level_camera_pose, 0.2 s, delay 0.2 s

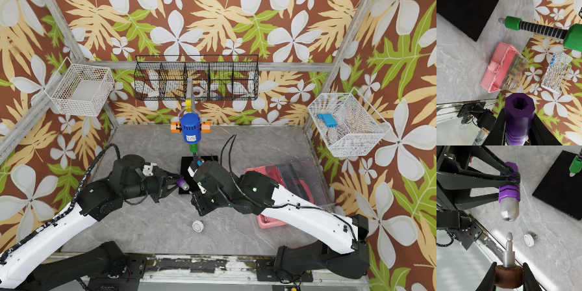R -64 589 271, -56 78 28, 74 32 59, 26. L -133 602 345, 72 52 46, 30 -83 47, 25. Camera 871, 0 77 64, 100 0 0
R484647318444578528574532559026 L467650336572552546530417547025

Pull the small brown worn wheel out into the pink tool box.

R501655316458589519586533539014 L467650336572552546530417547012
